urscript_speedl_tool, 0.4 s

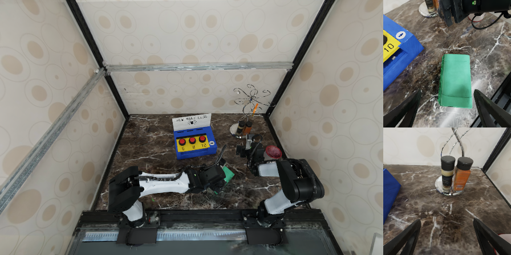R 330 795 528, 3 45 89, 100 -4 -1, 93. L 117 755 315, 46 74 50, 72 3 -70, 93. Camera 883, -1 76 65, 100 1 0

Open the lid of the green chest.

speedl(in_tool([0.000, 0.000, 0.000, 0.00, 0.00, 0.00]), a=5) # right
rq_move(0) # right
speedl(in_tool([0.003, 0.027, 0.011, -0.08, -0.05, 0.04]), a=5) # left
rq_move(0) # left
